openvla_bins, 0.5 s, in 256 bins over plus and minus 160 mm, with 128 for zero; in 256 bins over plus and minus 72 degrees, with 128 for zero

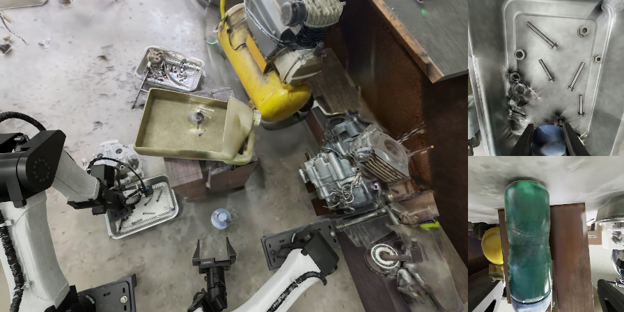R -73 299 744, -14 -73 67, -98 3 -17, 94. L -380 177 789, 2 28 96, 41 87 -27, 29. Camera 928, 13 -34 -93

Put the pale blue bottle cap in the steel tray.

127 128 128 127 127 129 255 127 145 158 129 128 128 0
